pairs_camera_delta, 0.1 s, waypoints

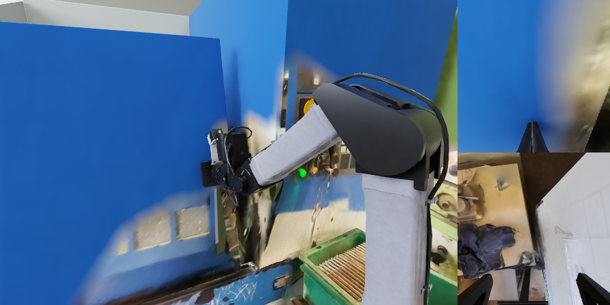R 646 227 -337, 47 81 35, 24 26 -94, 92. L -50 51 667, -35 -2 94, 93 -11 35, 0. Camera 450, 0 -96 -28

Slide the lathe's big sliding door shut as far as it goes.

R: position x=+0 y=+0 z=+0 | L: position x=+34 y=+8 z=+25 rotation rx=-0.9 ry=+5.2 rz=-0.1
